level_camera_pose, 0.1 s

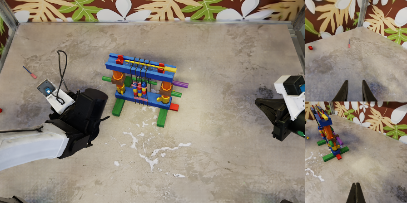R 262 534 281, -60 41 69, 76 0 65, 0. L -278 616 350, -60 33 73, 72 -16 67, 22. Camera 720, -1 88 48, 100 1 0
R566634320440541569576500565000 L431654337440533573572484567022

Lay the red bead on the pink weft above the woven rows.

R565634320440541569576500565000 L421657335429537560561490579022
